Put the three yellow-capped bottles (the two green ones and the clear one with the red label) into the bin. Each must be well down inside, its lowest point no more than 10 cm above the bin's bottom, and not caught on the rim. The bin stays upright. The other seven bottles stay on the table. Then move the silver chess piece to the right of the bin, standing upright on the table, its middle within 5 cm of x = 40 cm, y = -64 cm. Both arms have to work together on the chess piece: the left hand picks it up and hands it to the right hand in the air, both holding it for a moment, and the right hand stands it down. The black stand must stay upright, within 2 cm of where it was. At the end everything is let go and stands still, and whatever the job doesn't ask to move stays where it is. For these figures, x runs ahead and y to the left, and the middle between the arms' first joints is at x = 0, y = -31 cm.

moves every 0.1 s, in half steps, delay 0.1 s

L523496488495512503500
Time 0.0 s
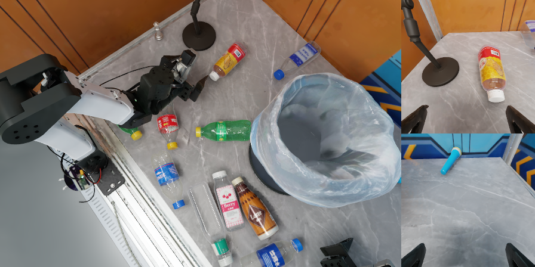C573 R600673224579543545551496414093 L495668353553534577578515439093

L546494476491526508500
L565490462484536510500
L575480456482542509500
L571482445478546511500
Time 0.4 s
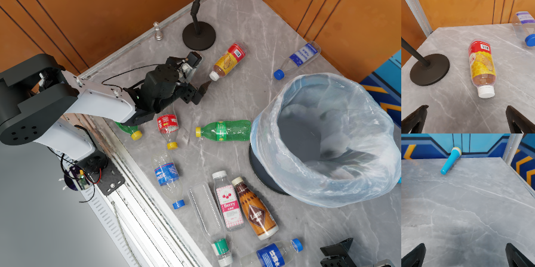C573 R600673224579543545551496414093 L500670350559542570572514432093

L562492434476548514500
L552496424473550517500
L547494417472550518500
L540488414473550517500
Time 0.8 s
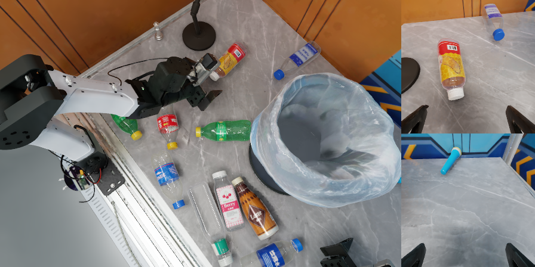C573 R600673224579543545551496414093 L509669342568553550555508417093

L534484409473550517500
L522484404470550517500
L514482401470550517500
L507478397470550517500
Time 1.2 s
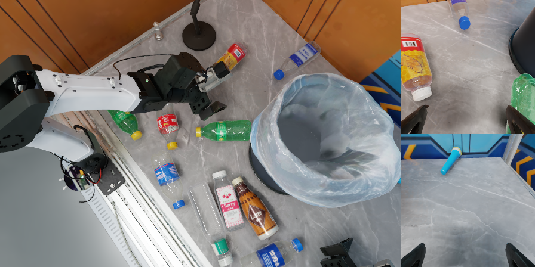C573 R600673224579543545551496414093 L514669330571565526536498407093

L500474393469550516500
L496476419478538511500
L490474427480534509500
L487474430481532508500
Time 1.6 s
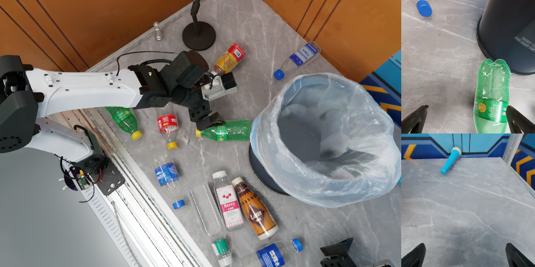C573 R600673224579543545551496414093 L514668318568573503518487403093

L491468433482530506500
L493466440485528503495
L492466447487526503495
L493468455489522501500
